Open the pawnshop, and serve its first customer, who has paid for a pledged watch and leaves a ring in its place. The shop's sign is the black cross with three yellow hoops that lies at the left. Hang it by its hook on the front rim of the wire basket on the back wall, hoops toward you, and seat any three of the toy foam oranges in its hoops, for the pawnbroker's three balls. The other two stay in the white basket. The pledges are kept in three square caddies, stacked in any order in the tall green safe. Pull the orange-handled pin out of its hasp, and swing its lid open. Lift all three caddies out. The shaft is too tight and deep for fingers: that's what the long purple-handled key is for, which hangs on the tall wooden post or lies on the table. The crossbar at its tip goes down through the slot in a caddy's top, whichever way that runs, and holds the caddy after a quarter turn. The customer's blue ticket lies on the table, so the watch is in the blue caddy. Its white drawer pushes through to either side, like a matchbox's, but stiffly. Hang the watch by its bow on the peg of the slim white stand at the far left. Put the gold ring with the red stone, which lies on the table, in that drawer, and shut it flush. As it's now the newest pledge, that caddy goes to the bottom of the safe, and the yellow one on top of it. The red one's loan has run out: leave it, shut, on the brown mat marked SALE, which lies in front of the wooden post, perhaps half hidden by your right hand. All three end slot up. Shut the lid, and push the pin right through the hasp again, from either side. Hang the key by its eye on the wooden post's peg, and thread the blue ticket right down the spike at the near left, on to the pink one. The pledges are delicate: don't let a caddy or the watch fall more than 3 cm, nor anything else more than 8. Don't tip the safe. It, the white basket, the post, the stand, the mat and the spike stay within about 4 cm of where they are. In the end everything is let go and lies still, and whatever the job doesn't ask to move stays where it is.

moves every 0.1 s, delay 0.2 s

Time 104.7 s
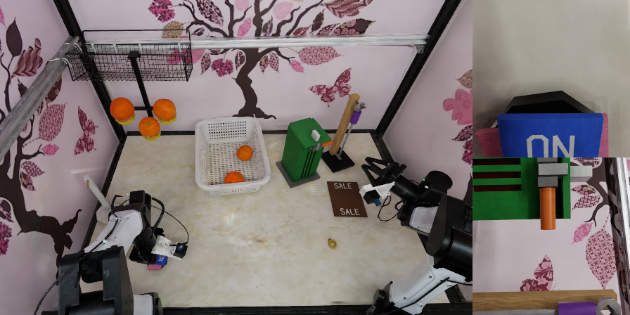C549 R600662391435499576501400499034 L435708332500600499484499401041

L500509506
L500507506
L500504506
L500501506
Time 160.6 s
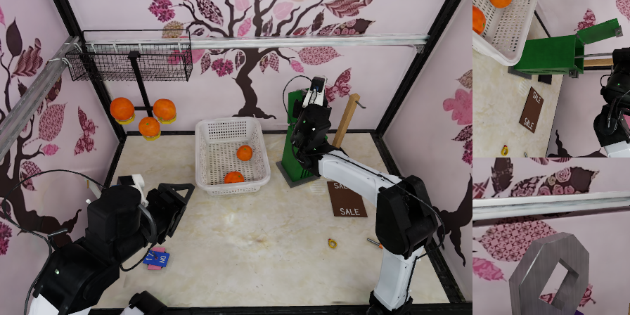C549 R561620425539484591592499460024 L472623335547542578539411524059

R498498500
R498498500
R497498500
R495497500
R496497500
R498498500
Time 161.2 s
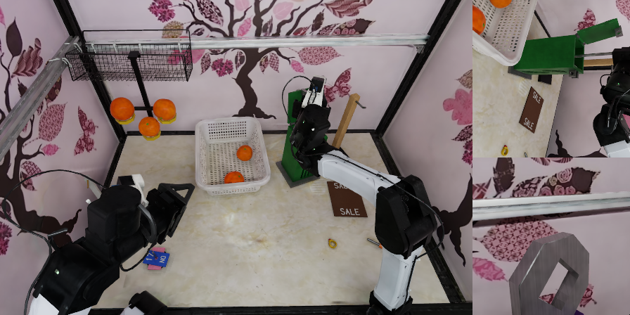C549 R560620425539484591592499461024 L472623335547542578539411524059

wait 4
R502494498501500501490
R503489496502500502490
R503480496
R504471497500500501490
R504461497
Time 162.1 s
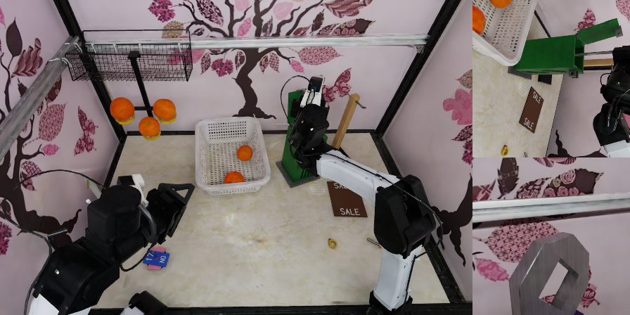C549 R559619425538484591592499461024 L472623335547542578539411524059

R505454497
R507448496
R508447495502500502490
R508462495
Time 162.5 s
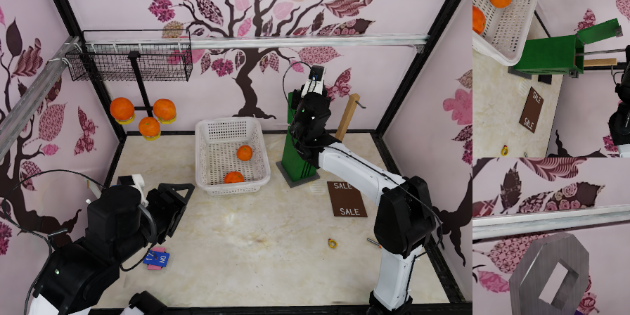C549 R558608426538485591592499461024 L472623335547542578539411524059

R506479496
R505493497
R504494497
R505492497
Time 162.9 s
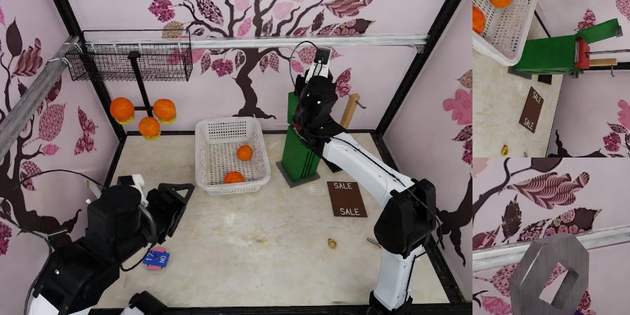C549 R559601425538485591592499461024 L472623335547542578539411524059

R504491497
R504491497
R504491496
R504491496
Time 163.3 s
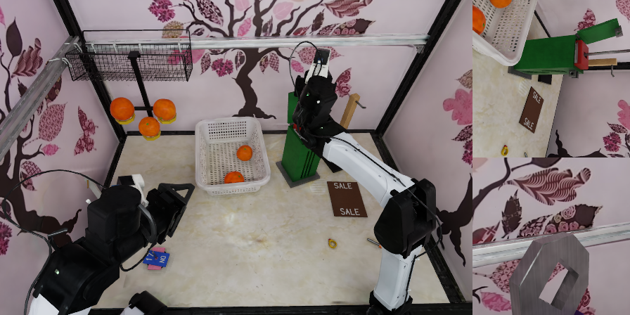C549 R559601425538485591592499461024 L472623335547542578539411524059

R504490496
R504491496
R503491496
R503492496
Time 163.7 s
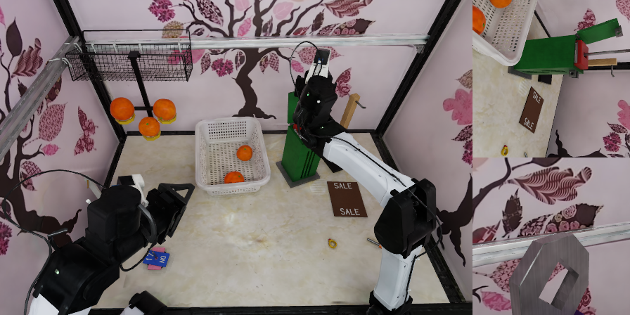C549 R559601426538485591592499462024 L472623335547542578539411524059

R502494497
R501497498
hold
hold
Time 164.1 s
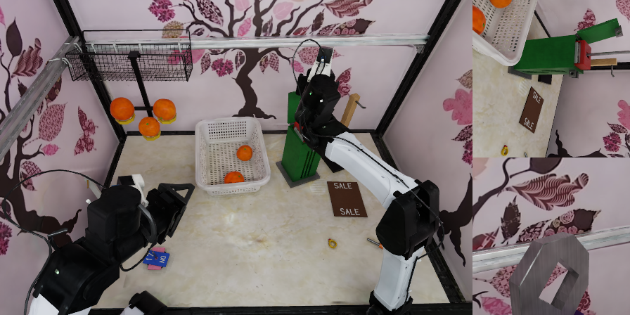C549 R560599424538484591592501462024 L472623335547542578539411524059

hold
R500491501499501500490
R500483501498502499490
R500472501
R498474503497503498490
R503490503494496497490
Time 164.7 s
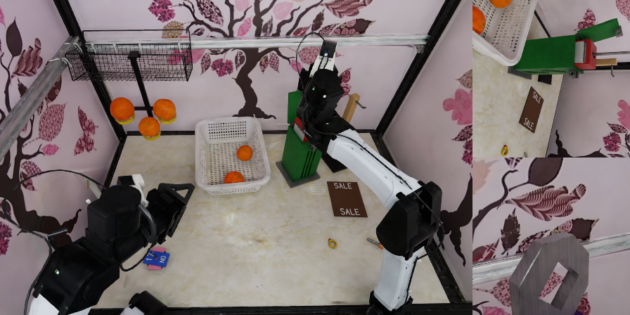C549 R561589422539481590592505462024 L472623335547542578539411524059

R507507504492490495490
R515524500490483493490
R523521490492479495490
R520512485496479498490
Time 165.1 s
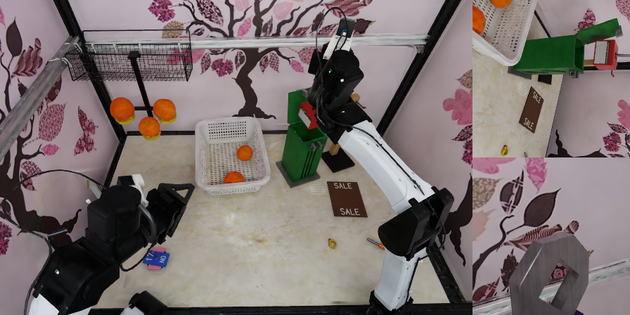C549 R566582420534481592594504466024 L472623335547542578539411524059

R517505481499478500490
R513509482499476500490
R512519487496476499490
R514524488495475498490
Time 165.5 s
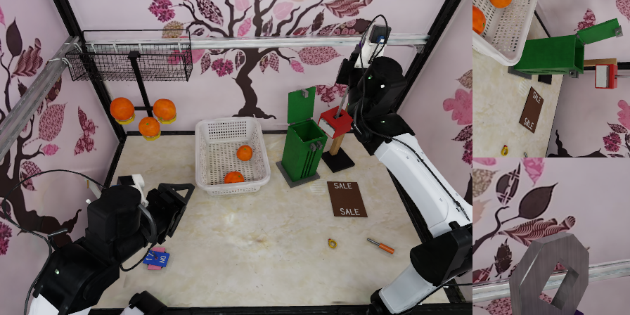C549 R579580411518480596598502482024 L472623335547542578539411524059

R513526487496474499490
R508527489496475499490
R503535491497475499490
R499542493499474500490
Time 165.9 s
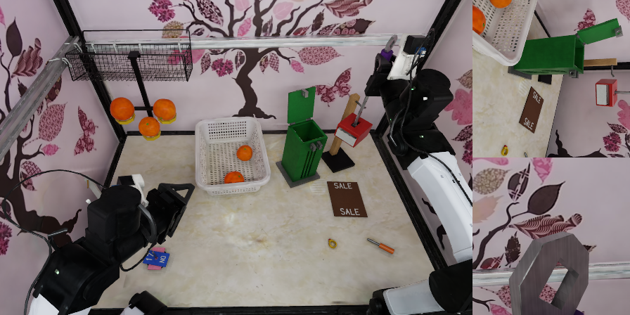C549 R590583404500481598600500500024 L472623335547542578539411524059

R497543496499477500490
R496543498500478500490
R494539497502479500490
R496540494504479500490
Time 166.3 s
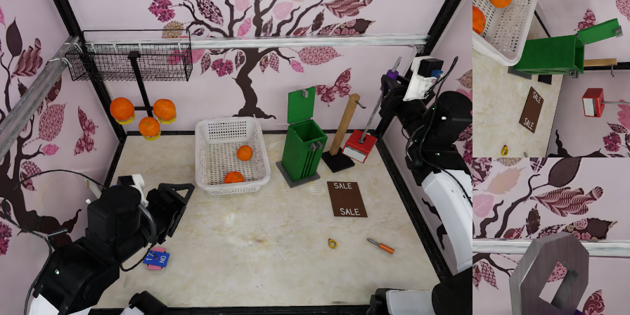C549 R593596402480485597598500520024 L472623335547542578539411524059

R496528496504484500490
R497528495504484500490
R497531496504484499490
R502545497501483500490
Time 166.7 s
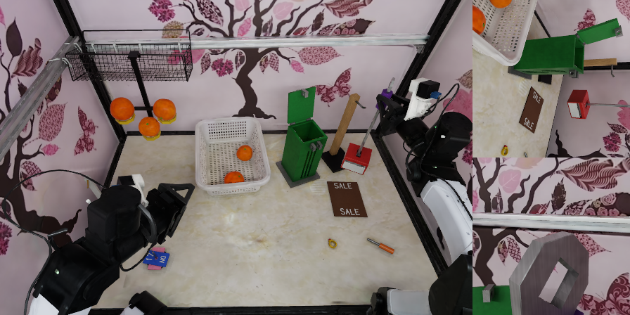C549 R594606399464483592593499536024 L472623335547542578539411524059

R503544502498487500490
R502548503497486501490
R502548501498485500490
R505554499499484500490
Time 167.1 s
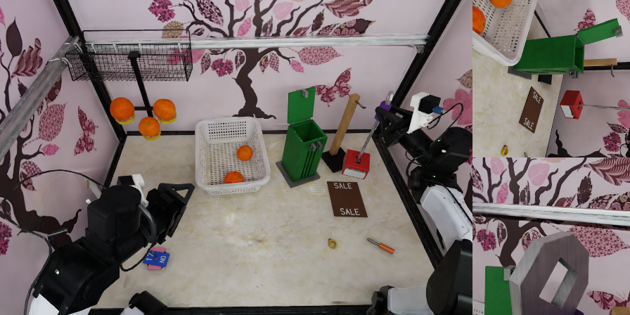C549 R595615397451482585587497549024 L472623335547542578539411524059

R505548501497487501490
R504548500497488502490
R503544499497490502490
R504542500497492502490
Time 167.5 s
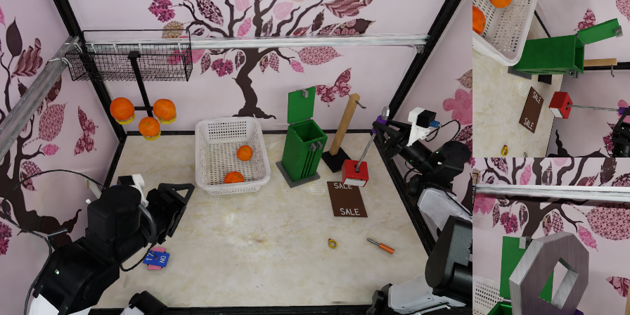C549 R597627396439482578579496561024 L472623335547542578539411524059

R506543502495495503490
R505539504494497504490
R505533505494500504490
R505532506494501504490
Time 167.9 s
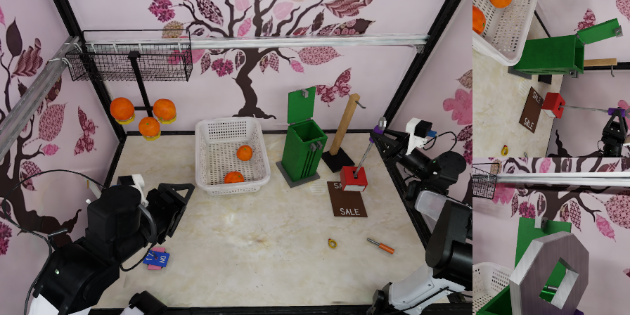C549 R598635395433482572574494567024 L472623335547542578539411524059

R505533506494502505490
R506534507493502505490
R506534508492503506490
R506532508492503506490
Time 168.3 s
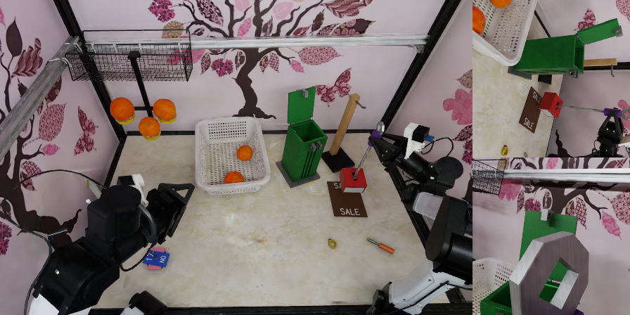C549 R597638395432482571573492568024 L472623335547542578539411524059

R506531508492503506490
R506533508491503506490
R506533508491503506490
R506530508491503506490
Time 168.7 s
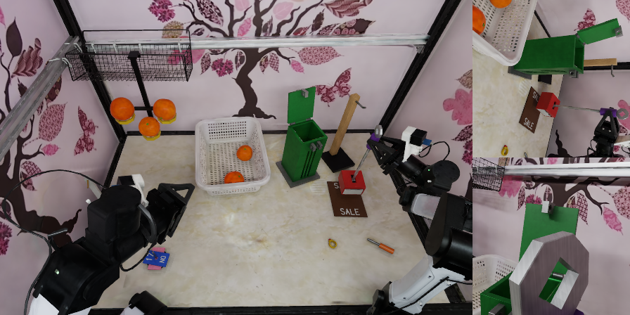C549 R597640395431482571573492568024 L472623335547542578539411524059

R506527508492503506490
R506525507492503506490
R506525507492503506490
R506525508491503506490
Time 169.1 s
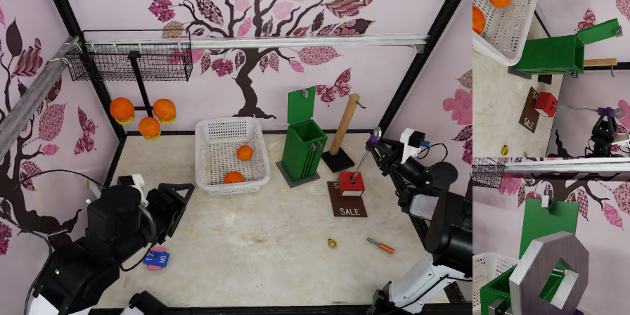C549 R597642395431482570572492568024 L472623335547542578539411524059

R506526508491503506490
R506522507492503506490
R505514506494503504490
R504505504497503503490
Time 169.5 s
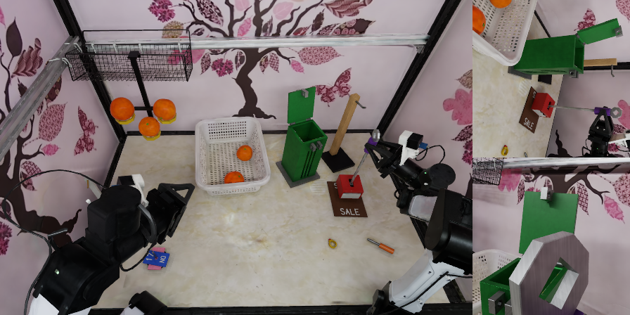C549 R598647396432484572573497569024 L472623335547542578539411524059

R502503502498502502490
R501504501
R499504500
R499503500
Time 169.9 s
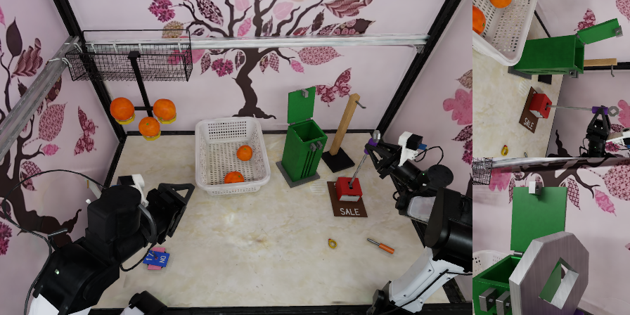C549 R599647397435483574575499566024 L472623335547542578539411524059

R499502500
hold
hold
hold
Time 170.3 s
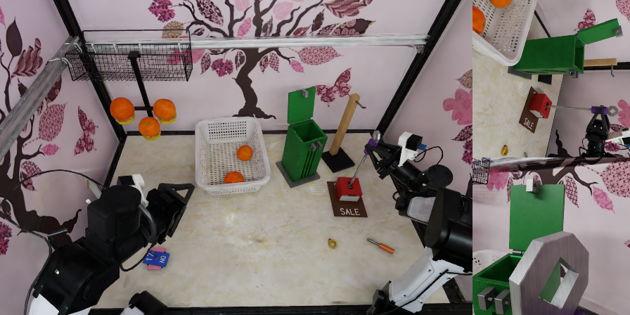C549 R599648397435484574575501566024 L472623335547542578539411524059

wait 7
R499501501500505499490
R501501502500510499490
R503499503501518500490
R504498503501524499490
R505498504501527499490
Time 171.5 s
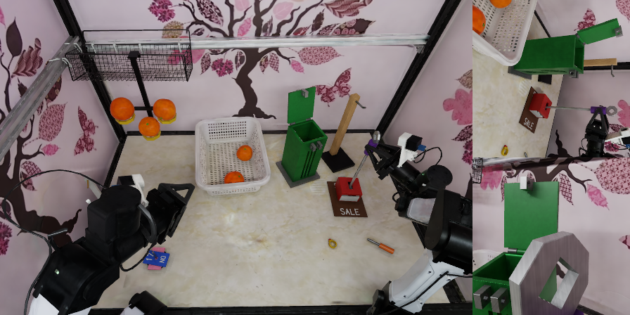C549 R600648397440484579580502561024 L472623335547542578539411524059

R507498505501529499490
R509498506501530499490
R511498505501531499490
R512498504501532499490
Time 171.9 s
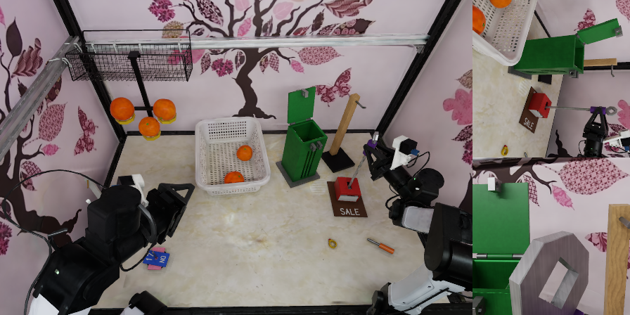C549 R599648397461484591592502540024 L472623335547542578539411524059

R513498502501532499490
R513497501501532499490
R514498500501532499490
R514497499501532499490
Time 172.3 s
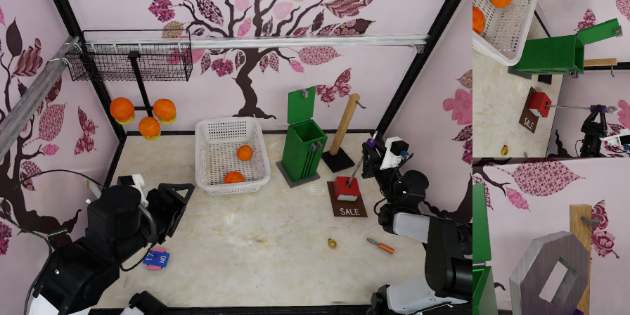C549 R599649398486484598599502514024 L472623335547542578539411524059

R515497497501533500490
R515497495500533500490
R515497494500533500490
R514497494500532500490
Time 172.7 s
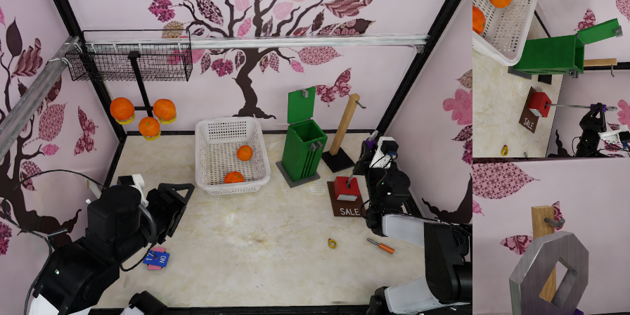C549 R599649398513484598599501487024 L472623335547542578539411524059

R514497496500532499490
R513497497501532499490
R513497496501532499490
R512497495500532499490
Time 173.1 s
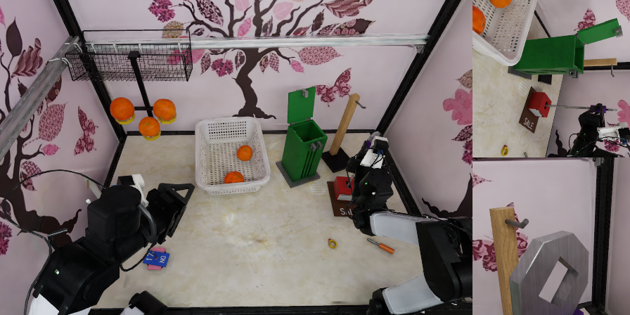C549 R600649398539485591592501461024 L472623335547542578539411524059

R511497493499532499490
R509497494499529499490
R506498496499525499490
R506498495499518500490
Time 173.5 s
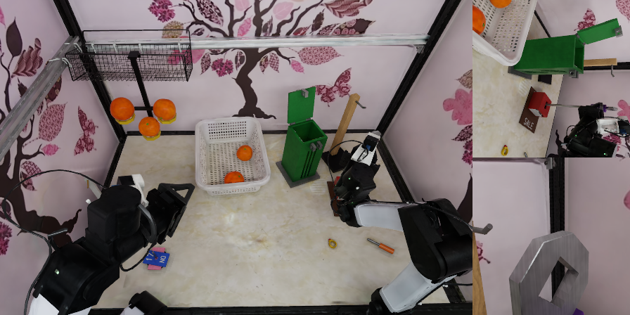C549 R601649398562484577578501437024 L472623335547542578539411524059

R505498495499512500490
R504498495499507500490
R502498497499504499490
R500497499499503499490
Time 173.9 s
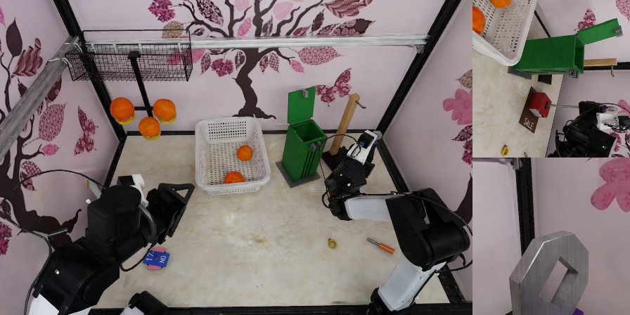C549 R602649397572485568569501428024 L472623335547542578539411524059

R499497500
R499498501
R498498501
R499498501
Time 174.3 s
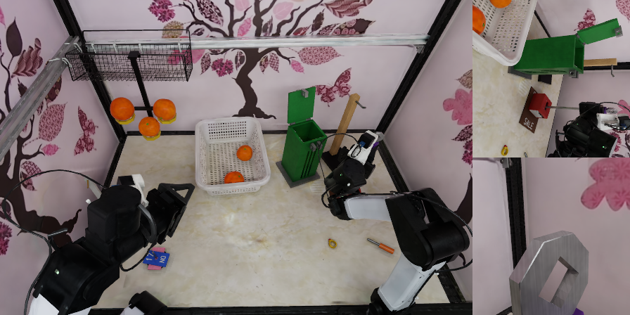C549 R602649397574485566567500425024 L472623335547542578539411524059

R499498501
R500498501
R499498501
R499498500
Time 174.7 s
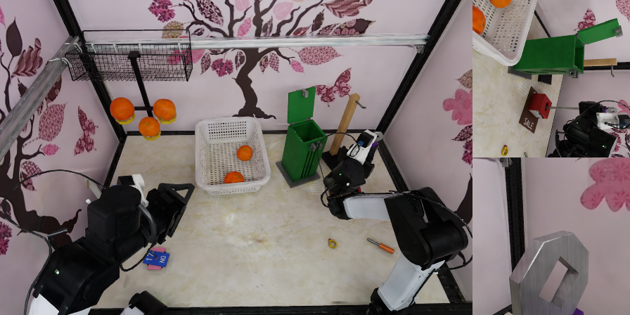C549 R602649397574485566566499425024 L472623335547542578539411524059

R500498500
R500492498503499501490
R501487496505499501490
R501487496505499501490
R501488497504499501490
R500489497504499501490
R501490497503499501490
R501490497503499501490
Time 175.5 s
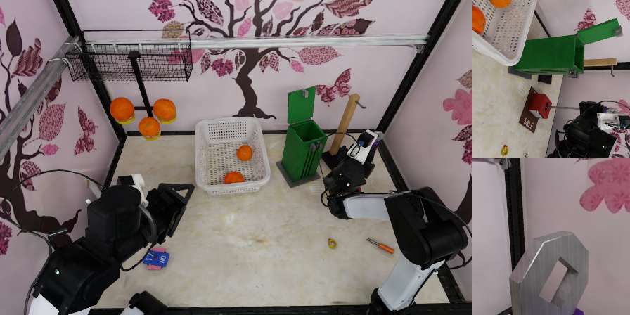C549 R602648397574485565566500425024 L472623335547542578539411524059

R501490497503499501490
R500491498503499501490
R500494499
hold
hold
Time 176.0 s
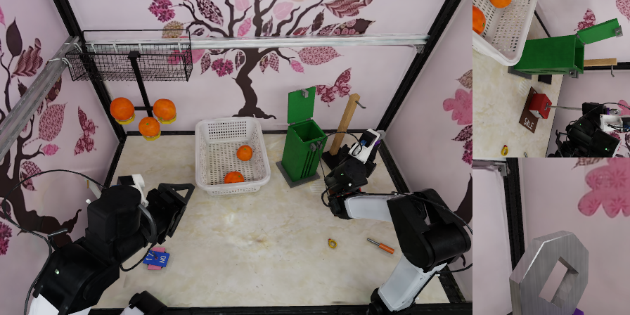C549 R603645396574484565566502425024 L472623335547542578539411524059

hold
R500495499502499500490
R501489496504499501490
R500477500500499500490
R499468505496499499490
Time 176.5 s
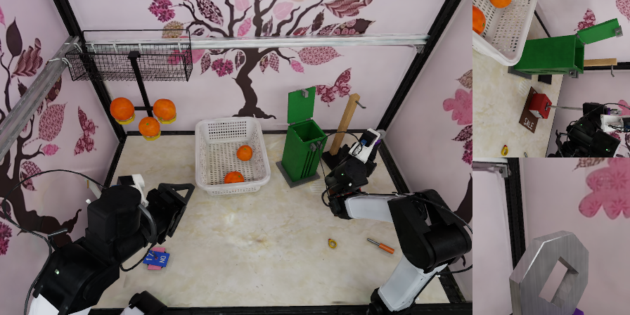C549 R602645396574483566567503426024 L472623335547542578539411524059

R495460511494492499490
R491461515493486498490
R488470515493479498490
R486478517493476498490
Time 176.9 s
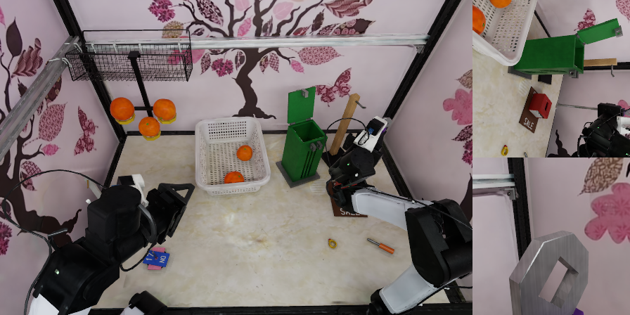C549 R601629397569482570572505430024 L472623335547542578539411524059

R484485517492474498490
R481486518493472498490
R480484516494471498490
R480482515496471499490
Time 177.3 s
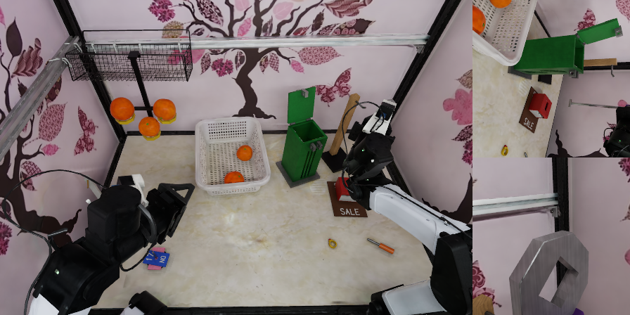C549 R598619399550483585586502449024 L472623335547542578539411524059

R480480514497471500490
R479478512497471500490
R479477511497470500490
R479476510498470500490
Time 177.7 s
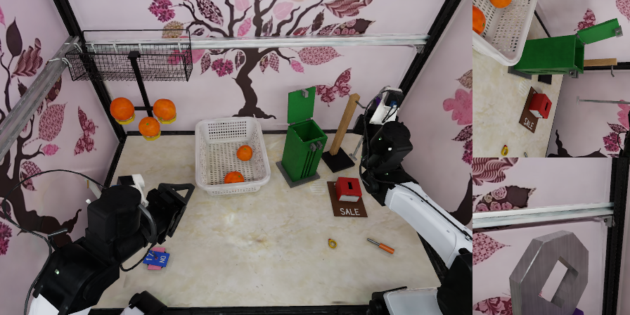C549 R594610403525484595597501475024 L472623335547542578539411524059

R479476509498470500490
R479476508498470500490
R478478510498470500490
R478483513497471500490
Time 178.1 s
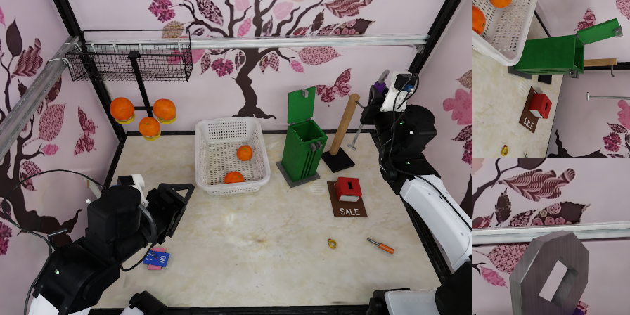C549 R590599404497483598600500503024 L472623335547542578539411524059

R475494517496471500490
R474501519496472500490
R472506520496472500490
R471507521497472500490
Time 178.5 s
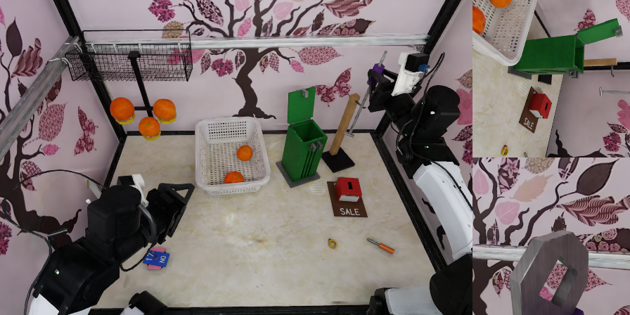C549 R583591407469482593595499532024 L472623335547542578539411524059

R471507521497473500490
R472506520498473500490
R472504519499473500490
R473504519500473500490
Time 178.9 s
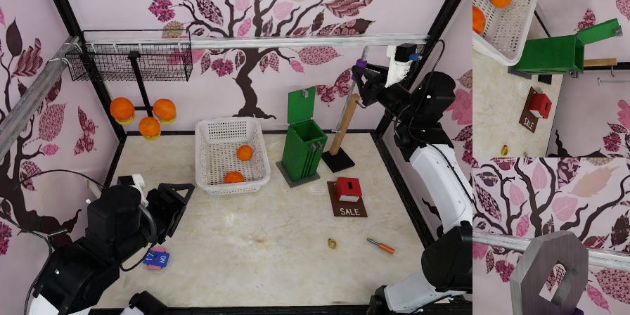C549 R574592412443485581582500558024 L472623335547542578539411524059

R473504519500473500490
R472505519500474500490
R472507518499474500490
R472510518499474500490
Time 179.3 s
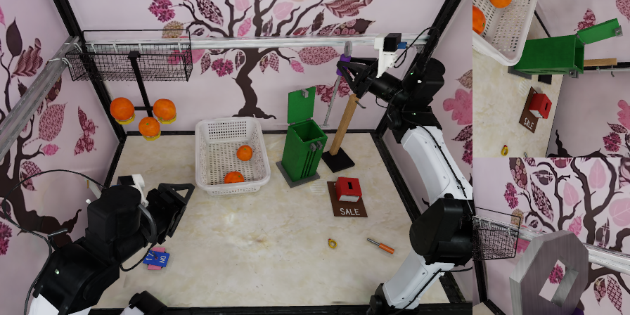C549 R565591418422484561562500578024 L472623335547542578539411524059

R477526515500480500490
R483542513501487500490
R491540510500494501490
R496544511
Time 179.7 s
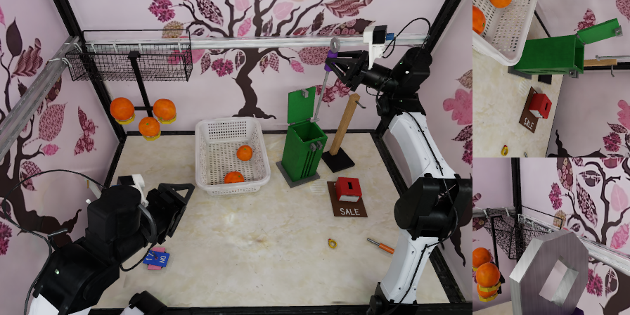C549 R559594421411484542543498590024 L472623335547542578539411524059

R498547512
R498550512
R499549511
R499544509
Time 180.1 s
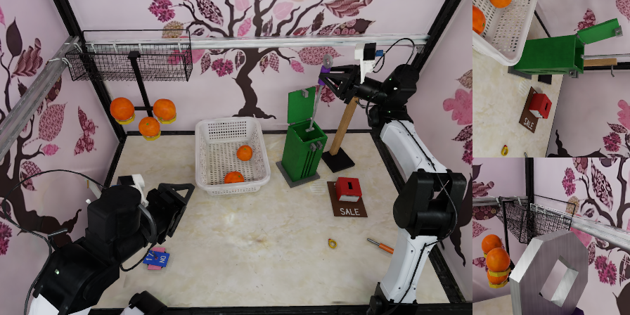C549 R558606421409485539539498592024 L472623335547542578539411524059

R499541509
R499536510
R499533510
R499533510498502501490
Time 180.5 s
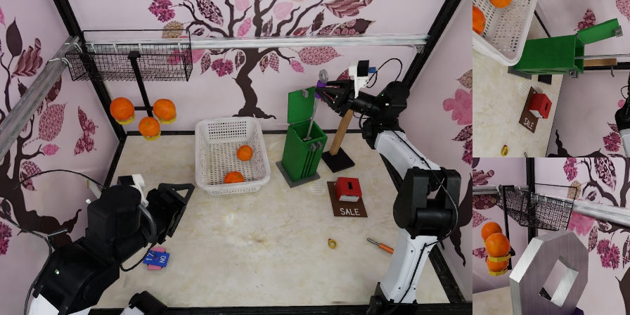C549 R558614421409484538539496592024 L472623335547542578539411524059

R499534511496502501490
R499533511495502501490
R499531512495503502490
R500531512496503502490
